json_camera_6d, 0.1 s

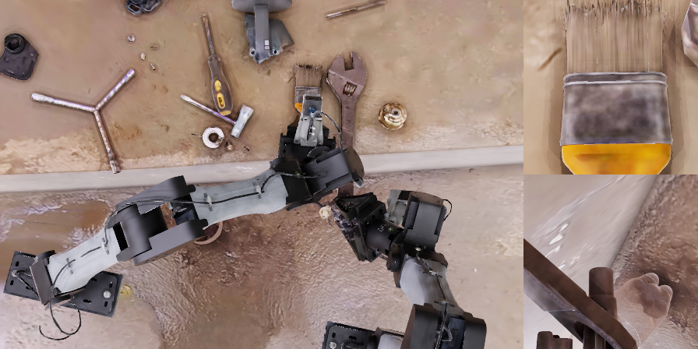R 155 78 1237, -60 -31 73, 28 78 56, 72. L 86 -101 1250, 5 -70 71, 100 7 0, 30. Camera 1467, 0 -17 -99
{"right": {"position": [0.155, 0.078, 1.237], "rotation": [0.746, -0.543, 0.385, 0.277, 0.780, 0.561], "gripper": 0.072}, "left": {"position": [0.086, -0.101, 1.250], "rotation": [0.053, -0.710, -0.702, 0.997, 0.071, 0.004], "gripper": 0.030}}

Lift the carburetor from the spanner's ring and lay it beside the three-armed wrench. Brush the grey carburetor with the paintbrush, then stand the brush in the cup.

{"right": {"position": [0.155, 0.077, 1.237], "rotation": [0.746, -0.543, 0.386, 0.277, 0.780, 0.562], "gripper": 0.030}, "left": {"position": [0.086, -0.101, 1.250], "rotation": [0.052, -0.710, -0.702, 0.998, 0.069, 0.003], "gripper": 0.000}}
